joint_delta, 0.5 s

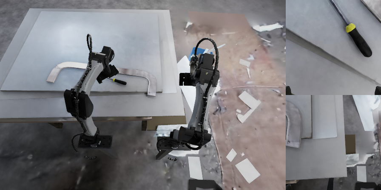R joints -13 77 99 -83 -7 -11, 277 -293 308, 49 1 -87, 0 -100 -1, 93. L joints -14 102 100 -76 -6 -48, 365 182 189, 22 6 -97, 56 -82 8, 93. Camera -181 -32 989, 47 -1 -88, 2 -100 2

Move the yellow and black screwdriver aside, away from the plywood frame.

L464651621470510280500
